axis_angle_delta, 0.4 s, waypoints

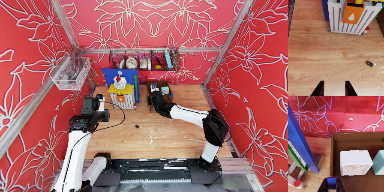R 421 7 223, 91 19 -37, 19 -98 -3, 13. L 230 301 270, 65 0 -76, 0 -100 1, 29. Camera -153 63 862, 66 0 -75, -1 -100 -1

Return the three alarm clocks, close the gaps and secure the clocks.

right position: -0.1 0.0 -1.9; rotation: -0.69 0.68 0.25 1.4; gripper: 0.0
left position: 0.1 0.0 -0.1; rotation: 0.01 0.95 -0.30 0.6; gripper: 3.0
